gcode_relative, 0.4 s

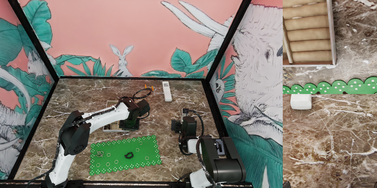R 356 -312 57, 83 -10 -55, -7 -99 8, 91. L 292 4 75, 13 12 -98, -5 -99 -13, 24. Camera -111 -60 884, 63 -1 -78, 1 -100 2

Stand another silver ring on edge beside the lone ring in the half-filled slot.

T2 G91 G1 X-94.8 Y-54.5 Z9.9 A-3.6 B-24.9 C-1.9 S23.7
